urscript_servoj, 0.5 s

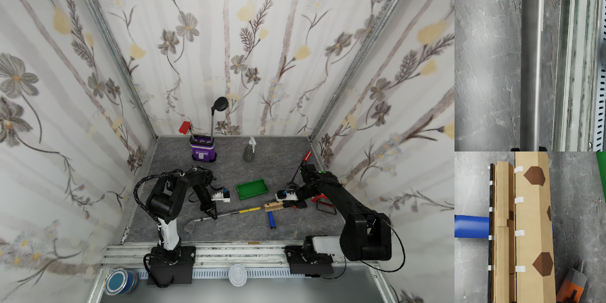R joints 0 78 52 -65 -28 -98, 205 -223 106, -4 48 -88, 99 13 2, 27. L joints -24 108 62 -72 40 63, 158 121 66, -59 -43 -68, -74 -3 67, 11. Camera -112 73 897, 63 -2 -78, -1 -100 1
servoj([0.0025, 1.3538, 0.9032, -1.1353, -0.4924, -1.7024]) # right
rq_move(183) # right
servoj([-0.4211, 1.8805, 1.0841, -1.2562, 0.6977, 1.1063]) # left
rq_move(227) # left

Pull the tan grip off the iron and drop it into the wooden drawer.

servoj([-0.0116, 1.3760, 0.9123, -1.1613, -0.5000, -1.7299]) # right
rq_move(255) # right
servoj([-0.4133, 1.8460, 1.0757, -1.2805, 0.6596, 1.1216]) # left
rq_move(255) # left
